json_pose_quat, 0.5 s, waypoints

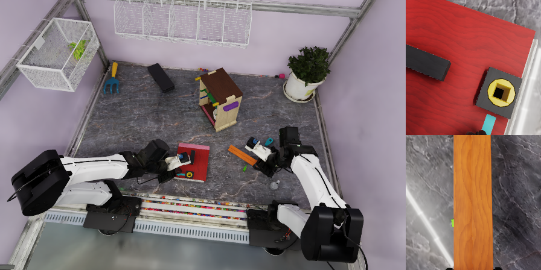R 197 -234 79, 20 39 -90, 84 -55 -4, 26. L 152 80 34, 21 -59 -78, -94 -33 0, 0. Camera -160 -30 888, 50 3 -87, 10 -100 2
{"right": {"position": [0.197, -0.234, 0.079], "rotation": [0.125, -0.859, -0.460, -0.185], "gripper": 0.026}, "left": {"position": [0.152, 0.080, 0.034], "rotation": [0.193, 0.770, -0.544, 0.272], "gripper": 0.000}}

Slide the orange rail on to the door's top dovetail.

{"right": {"position": [0.126, -0.185, 0.070], "rotation": [0.165, -0.729, -0.629, -0.214], "gripper": 0.000}, "left": {"rotation": [0.192, 0.770, -0.544, 0.272]}}
